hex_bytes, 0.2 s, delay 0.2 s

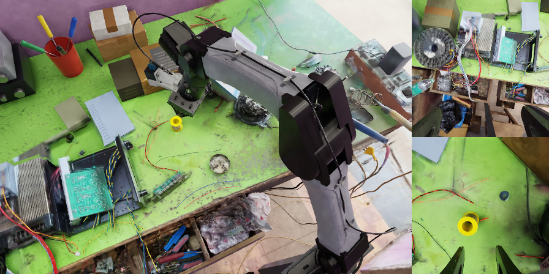R -57 622 397, -26 96 8, 43 4 90, 38. L -294 386 -9, -29 86 43, 84 1 54, 92. Camera 701, 0 89 45, 100 0 0

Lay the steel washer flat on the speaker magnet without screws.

76085388780178A85893A800800800800800800000
